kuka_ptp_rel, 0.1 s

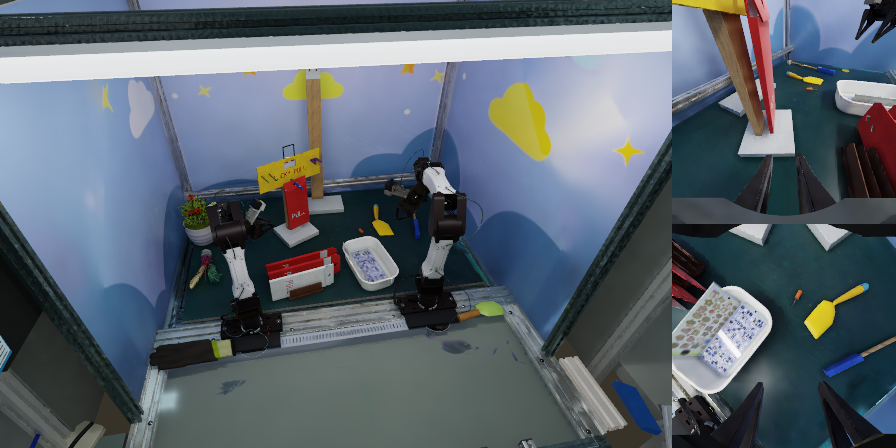R joints -8 82 76 -70 -21 -57, 291 -278 196, 28 32 -90, 78 -62 2, 60. L joints 12 95 50 -7 67 50, 370 223 144, 43 -85 -30, -89 -45 -1, 26. Camera -795 143 1051, 77 -12 -62, -15 -99 0

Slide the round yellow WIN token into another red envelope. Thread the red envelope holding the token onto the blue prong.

R: PTP_REL {A1 -1.80, A2 0.91, A3 -0.54, A4 0.60, A5 1.13, A6 0.33}
R: GRIP(60.2)
L: PTP_REL {A1 0.22, A2 -1.24, A3 1.80, A4 -6.02, A5 -2.20, A6 3.14}
L: GRIP(26.7)
